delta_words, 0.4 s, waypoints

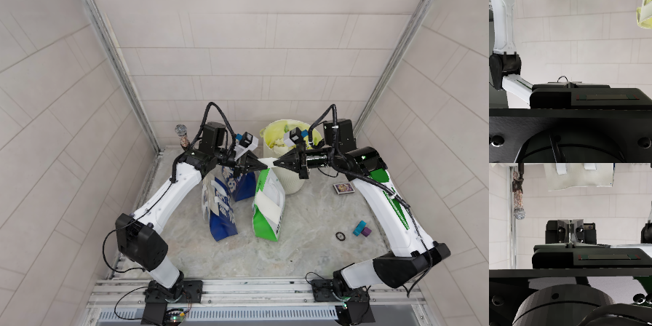R 106 471 409, -92 35 15, -16 1 -99, 0. L 65 496 416, 98 16 -15, 15 -1 99, 0. Camera 899, 1 76 66, 100 -1 0

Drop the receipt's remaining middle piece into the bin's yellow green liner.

R away 2 tipaway 1 cw 1 L near 3 tipnear 1 cw 1 open 30
